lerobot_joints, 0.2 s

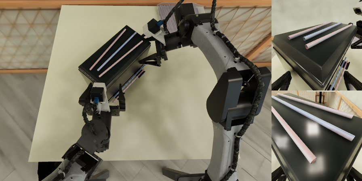R joints 7 136 121 -63 -67 -76, 469 -15 166, -3 93 -37, 100 3 0, 93. L joints -35 73 13 53 -31 -2, 324 109 170, 99 -6 -9, -7 -100 -1, 93. Camera 107 33 660, 38 -4 -92, -4 -100 3
{"right_j1.pos": 7.0, "right_j2.pos": 135.5, "right_j3.pos": 121.2, "right_j4.pos": -62.8, "right_j5.pos": -67.4, "right_j6.pos": -76.4, "right_grip.pos": 100, "left_j1.pos": -35.0, "left_j2.pos": 72.7, "left_j3.pos": 13.4, "left_j4.pos": 53.4, "left_j5.pos": -31.1, "left_j6.pos": -2.4, "left_grip.pos": 100}

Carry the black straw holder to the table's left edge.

{"right_j1.pos": 12.1, "right_j2.pos": 138.4, "right_j3.pos": 124.9, "right_j4.pos": -65.6, "right_j5.pos": -76.6, "right_j6.pos": -76.9, "right_grip.pos": 100, "left_j1.pos": -38.5, "left_j2.pos": 77.2, "left_j3.pos": 13.1, "left_j4.pos": 64.3, "left_j5.pos": -33.4, "left_j6.pos": -2.6, "left_grip.pos": 100}
